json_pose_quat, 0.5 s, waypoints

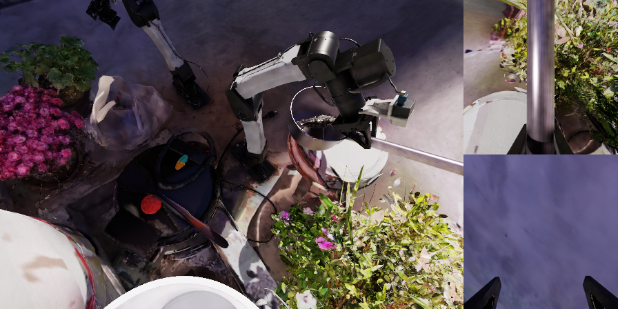R 134 -747 132, 12 -46 -88, -54 71 -45, 86. L -107 492 427, -12 76 -64, 98 19 4, 25. Camera 332 528 943, -28 -35 -89, -79 61 0
{"right": {"position": [0.134, -0.747, 0.132], "rotation": [0.009, 0.289, -0.926, 0.244], "gripper": 0.086}, "left": {"position": [-0.107, 0.492, 0.427], "rotation": [0.315, -0.568, -0.706, -0.282], "gripper": 0.025}}

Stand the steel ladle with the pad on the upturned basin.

{"right": {"rotation": [0.009, 0.290, -0.925, 0.245], "gripper": 0.085}, "left": {"position": [-0.134, 0.519, 0.420], "rotation": [0.329, -0.569, -0.701, -0.276], "gripper": 0.000}}
